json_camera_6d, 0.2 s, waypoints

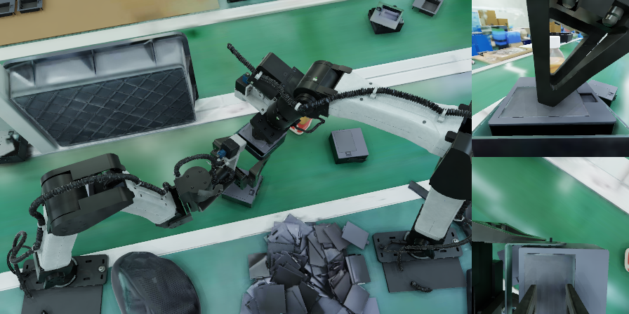R 56 -59 819, -34 26 90, 67 -61 43, 26. L 40 -24 848, 69 -65 30, 72 62 -32, 82. Camera 884, -2 -43 -90
{"right": {"position": [0.056, -0.059, 0.819], "rotation": [-0.658, -0.752, -0.034, 0.671, -0.606, 0.428], "gripper": 0.026}, "left": {"position": [0.040, -0.024, 0.848], "rotation": [-0.025, -0.440, -0.898, 0.719, 0.616, -0.322], "gripper": 0.082}}

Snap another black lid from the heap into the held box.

{"right": {"position": [0.061, -0.073, 0.804], "rotation": [-0.705, -0.709, -0.033, 0.632, -0.649, 0.424], "gripper": 0.026}, "left": {"position": [0.044, -0.019, 0.854], "rotation": [-0.002, -0.453, -0.892, 0.729, 0.610, -0.311], "gripper": 0.060}}
